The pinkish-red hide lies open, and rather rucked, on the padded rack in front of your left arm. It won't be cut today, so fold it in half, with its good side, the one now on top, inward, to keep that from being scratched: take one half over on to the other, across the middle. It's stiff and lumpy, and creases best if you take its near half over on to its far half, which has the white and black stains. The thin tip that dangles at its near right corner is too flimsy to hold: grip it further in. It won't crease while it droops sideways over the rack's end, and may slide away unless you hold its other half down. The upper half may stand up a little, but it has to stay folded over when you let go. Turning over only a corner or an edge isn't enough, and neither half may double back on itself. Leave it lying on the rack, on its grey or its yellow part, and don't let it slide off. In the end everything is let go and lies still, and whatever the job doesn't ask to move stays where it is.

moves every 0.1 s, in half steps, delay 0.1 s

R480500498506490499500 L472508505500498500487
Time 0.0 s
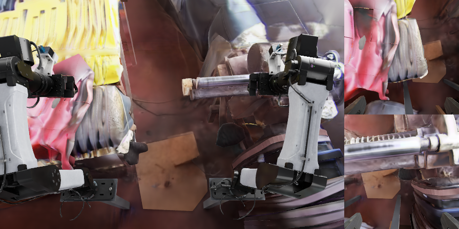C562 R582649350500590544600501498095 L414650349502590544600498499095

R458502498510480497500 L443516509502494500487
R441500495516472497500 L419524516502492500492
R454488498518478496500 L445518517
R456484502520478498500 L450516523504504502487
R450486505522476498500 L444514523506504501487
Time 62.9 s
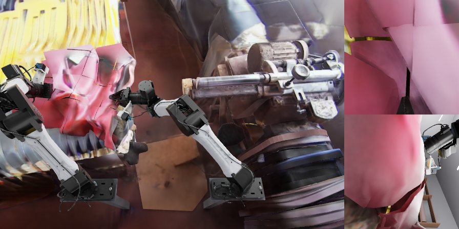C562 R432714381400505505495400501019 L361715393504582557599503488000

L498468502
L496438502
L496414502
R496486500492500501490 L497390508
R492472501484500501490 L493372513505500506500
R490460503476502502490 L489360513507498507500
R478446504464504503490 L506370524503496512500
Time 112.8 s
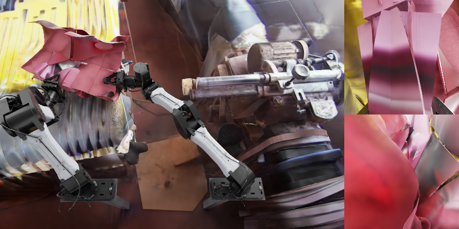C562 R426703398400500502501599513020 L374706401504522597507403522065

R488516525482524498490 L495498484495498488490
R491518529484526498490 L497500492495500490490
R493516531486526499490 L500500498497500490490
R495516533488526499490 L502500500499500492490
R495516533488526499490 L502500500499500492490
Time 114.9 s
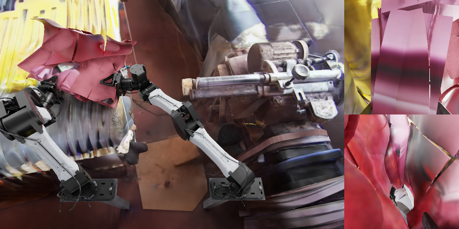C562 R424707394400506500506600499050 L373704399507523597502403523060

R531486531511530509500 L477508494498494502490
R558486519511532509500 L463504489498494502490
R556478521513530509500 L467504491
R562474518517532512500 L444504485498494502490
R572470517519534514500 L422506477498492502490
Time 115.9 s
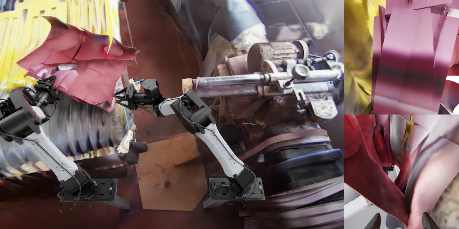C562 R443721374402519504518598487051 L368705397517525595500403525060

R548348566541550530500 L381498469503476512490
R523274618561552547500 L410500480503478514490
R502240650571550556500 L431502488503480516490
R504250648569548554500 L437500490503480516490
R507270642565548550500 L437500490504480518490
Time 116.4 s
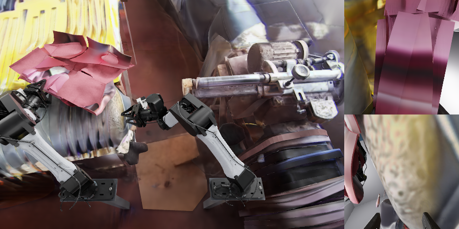C562 R448729364404528503527594479051 L361705394515525596497403526057

R509278640563548548500 L437500490504482518490
R506284630561544549500 L439500490503482516490
R506306612556538545500 L441498491503482516490
R503346580548532538500 L451498493503482514490
R521384526537530529500 L443498491501484514490
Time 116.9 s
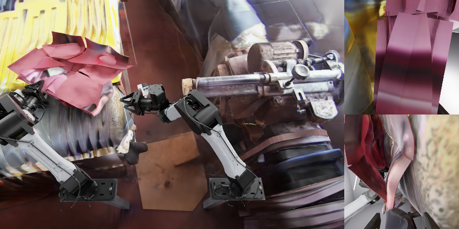C562 R448713376403517517515598490051 L358705393513524596498403525057

R537414490528528521500 L435496488501486512490
R551424463522528516500 L437496490501488512490
R544422460522526516500 L445498489501488510490
R535420465522524518500 L461500492499490508490
R530424473522522518500 L475500494499494506490
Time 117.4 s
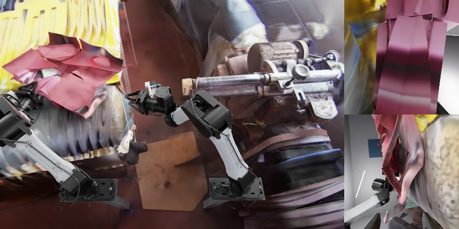C562 R457702371406513531512599494051 L350705391508523597500403523057

R523438486520520516500 L486500499498494504490
R514452497518516516500 L498500502498496504490
R506460503517512514500 L506500503498496504490
R504466504515510515500 L513502505498496504490
R502468502515508513500 L519502506498496504490
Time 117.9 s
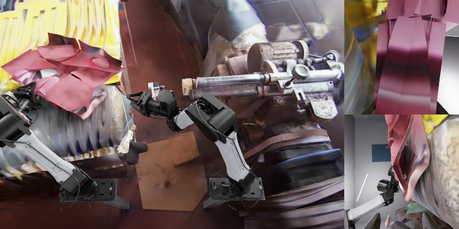C562 R459698369407511535510599496051 L350706391508524597500403524057

R502468502515508513500 L523502508498496504490
R502468500515508513500 L529502509
R502468500515506513500 L535502511
R500468502513504513500 L537502511
R500468504513502511500 L537502511
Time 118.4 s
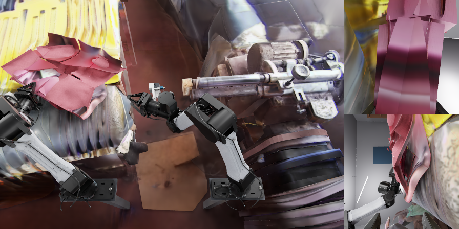C562 R460698369408509538509600498051 L350706391505523597501403523057

R500476502509502509500 L537502511
R500486500507500505500 L537502511
R500494500 L537500511
L537502511496506498490
R500506498 L535504509498508496490
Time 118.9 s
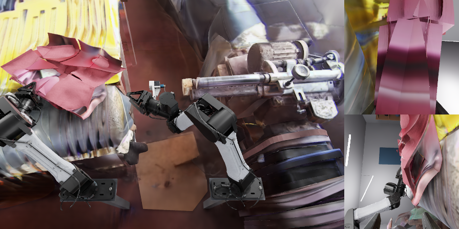C562 R460693370408502540504600503051 L350706391501524597502403524057

R500508498 L531504505498510496490
R500508498 L529506505500510496490
R500508498 L528506503499512494490
R500508498 L528506503499512494490
R500508500 L526504504499512494490
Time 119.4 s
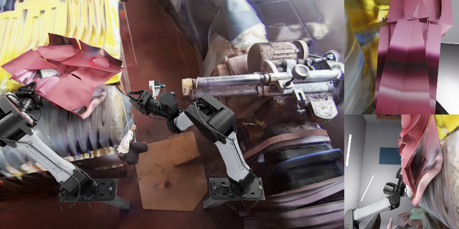C562 R460693370408502540504600503051 L350705391499524597502403524057

R500508500 L526504504500510496490
R500508500 L524504504500510496490
R500508500 L524504504500510496490
R500506500 L522504504500510496490
R500506500 L520504504500510496490
R500506500 L520502504502510496490
R500506500 L518502502502508496490
R500506500 L518502502502508496490
R500506500 L518502502502508498490
R500504500 L518502502502508498490
R500504500 L516502502500508498490
L516502502500508498490
L516502502500508498490
L516502502500508498490
L514502503500508498490
L514502503500506498490
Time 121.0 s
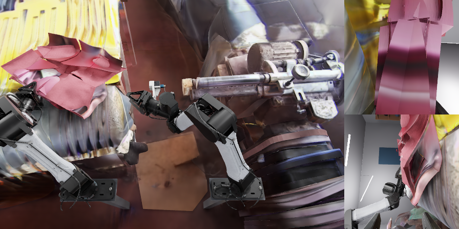C562 R460694370408503540504600503051 L350705391499524597502403524057

L512502503500506498490
L512502503500506498490
L510502503
L510502503
L510502501
L510500503
L510500503
L508500501
L508500501
L508500503
L508500503
L508500501
L506500501
L506500501500504500528
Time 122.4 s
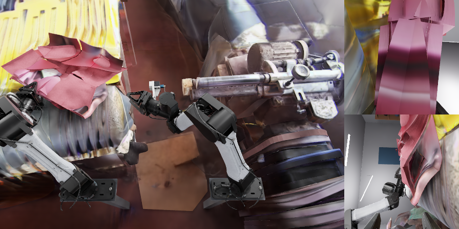C562 R460694370408503540504600503051 L351706391500524597502403524057

L506500503500504500528
L506498503502502500523
L488508501500492500500
L484508499500490498500
L484508499500490496500
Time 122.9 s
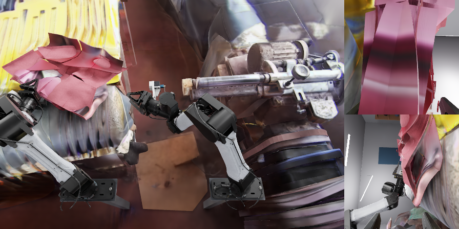C562 R460694370408503540504600503051 L354705392506524597504403524082

L481502472500490496500
L478494442500490496500
L479494444500490496500
L467482427500488496500
L446472415500482498500
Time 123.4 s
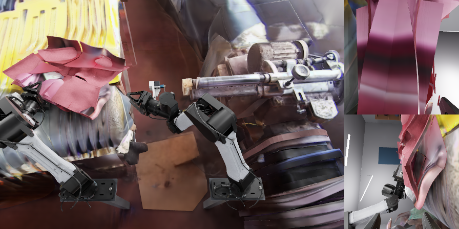C562 R460694370408503540504600503051 L359705388511525596504403524082

L439456403500478502500
L431438402503476508500
L418412415506470518500
L413386430511470527500
L408394456514470539500
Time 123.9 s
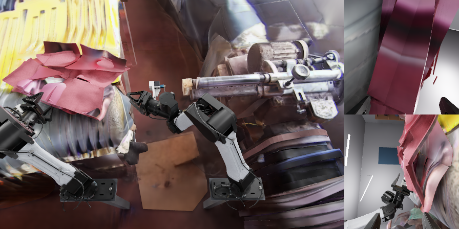C562 R460694370408503540504600503051 L366702372521527594488405530083

L410394460512470539500
L413406454507466535500
L413396446505464534500
L414382442506464538500
L412408456504464538500
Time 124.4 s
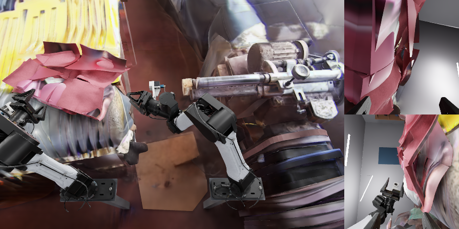C562 R460694370408503540504600503051 L368688367522524595489404527083

L407438471504466538500
L402460481502466538500
L396464486504464538500
L392460486504464542500
L390456488506464544500
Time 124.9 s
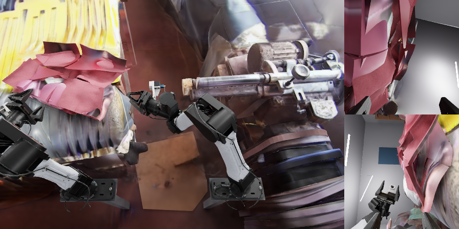C562 R460694370408503540504600503051 L369683363523524594487405528083

L399460489506466542500
L423472495503470534500
L446482501501476528500
L460488504500482522500
L470492503499486516500
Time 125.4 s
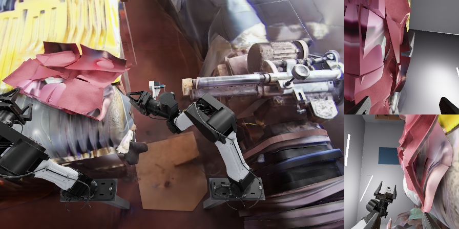C562 R460694370408503540504600503051 L359679362510524597497403524083

L478496500499490510500
L488498499498494504500
L494500499
hold
hold
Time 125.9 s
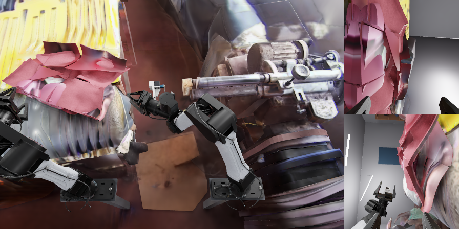C562 R460694370408503540504600503051 L356678362504525597501403525083

hold
hold
hold
hold
L504502500
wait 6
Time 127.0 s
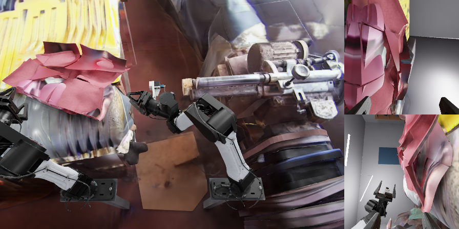C562 R460694370408503540504600503051 L356678362504525597501403525083

hold
hold
hold
hold
hold
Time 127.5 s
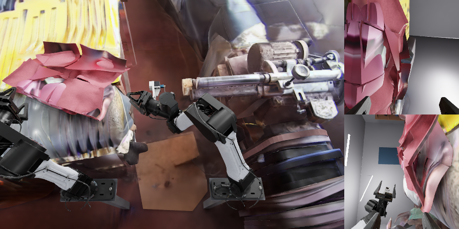C562 R460694370408503540504600503051 L356678362504525597501403525083

hold
hold
hold
hold
hold
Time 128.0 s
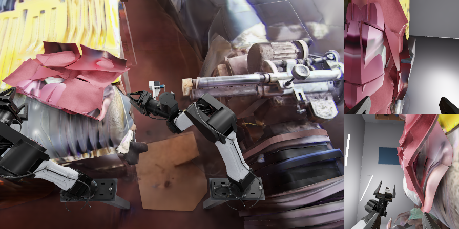C562 R460694370408503540504600503051 L356678362504525597501403525083

done
